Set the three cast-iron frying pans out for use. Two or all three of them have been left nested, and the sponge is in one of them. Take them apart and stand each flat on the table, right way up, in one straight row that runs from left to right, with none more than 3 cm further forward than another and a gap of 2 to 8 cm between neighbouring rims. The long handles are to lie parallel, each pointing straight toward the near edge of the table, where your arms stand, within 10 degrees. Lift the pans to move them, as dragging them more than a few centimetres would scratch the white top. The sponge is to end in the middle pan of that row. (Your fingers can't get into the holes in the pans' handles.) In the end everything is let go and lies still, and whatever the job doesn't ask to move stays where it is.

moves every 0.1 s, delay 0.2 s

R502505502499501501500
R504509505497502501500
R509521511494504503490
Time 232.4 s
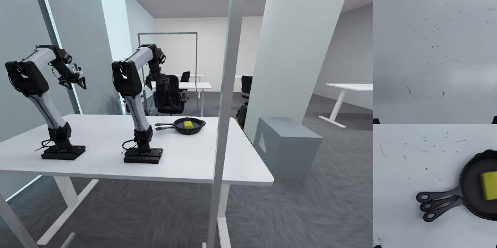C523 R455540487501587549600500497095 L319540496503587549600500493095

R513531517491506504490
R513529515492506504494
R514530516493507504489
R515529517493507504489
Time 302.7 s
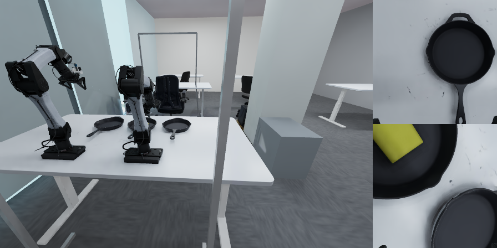C523 R440584498503588547559461570086 L319540496503587549600500493094

R489505476487500504509
R491506475487500503509
R491506475487500503505
R492505476487500503500
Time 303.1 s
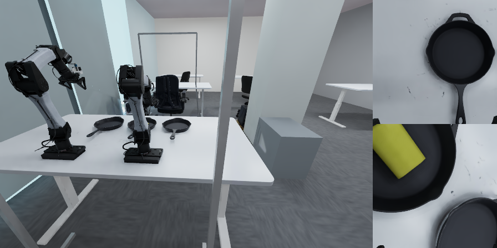C523 R435581499498587550562462569090 L319540496503587549600500493094

R492505477488499503500
R492505477488499503500
R494507477487499502500
R496507477487499502500
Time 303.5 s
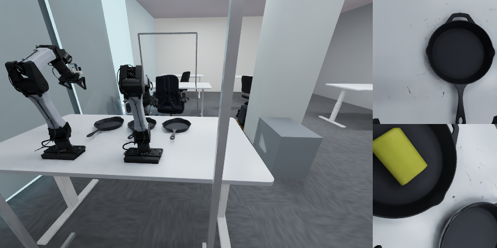C523 R432579500496586551564463568094 L319540496503587549600500493094

R498508476487499501500
R499509475487499500500
R500509475487499500500
R500509475487499500500
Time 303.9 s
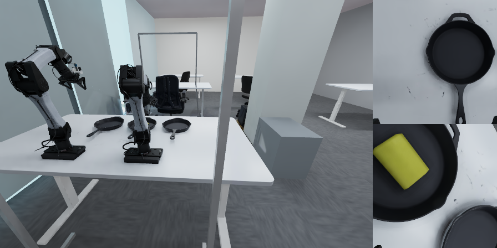C523 R431579500494586551564465568094 L319540496503587549600500493094

R501510475487499500500
R501511476488499499500
R502511478489499499500
R502509482491500499500
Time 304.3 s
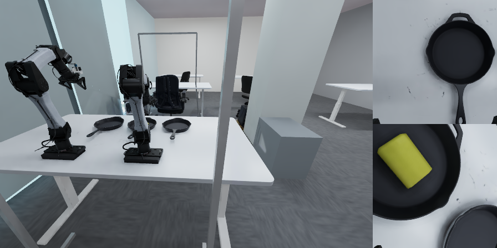C523 R430579499493587549564467569094 L319540496503587549600500493094

R502507486493500499500
R502505490495500499500
R501503494497500499500
R501501498
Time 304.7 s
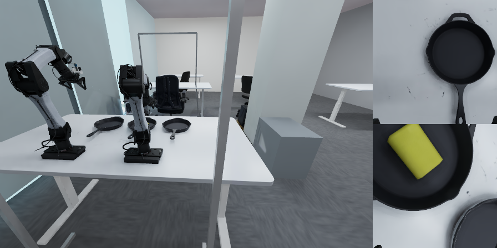C523 R430581495493590542564471571094 L319540496503587549600500493094

hold
hold
hold
hold
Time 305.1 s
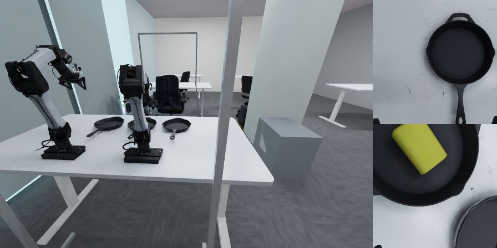C523 R431581494493591540564473572094 L319540496503587549600500493094

hold
hold
hold
hold
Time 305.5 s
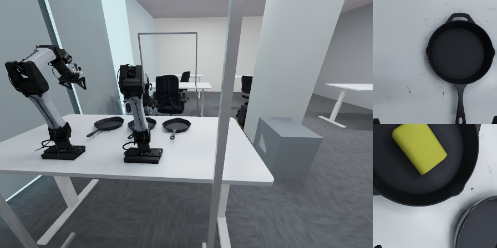C523 R431581494493591540564473572094 L319540496503587549600500493094

hold
hold
hold
hold
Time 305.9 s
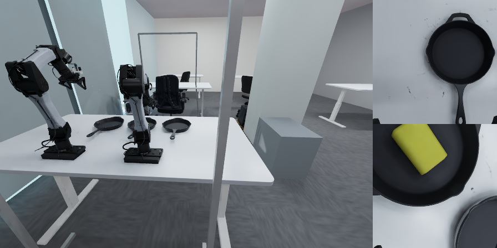C523 R431581494493591540564473572094 L319540496503587549600500493094

hold
hold
hold
hold
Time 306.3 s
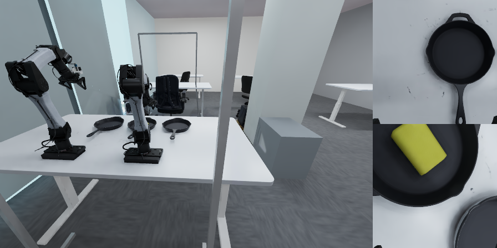C523 R431581494493591541564473572094 L319540496503587549600500493094

done
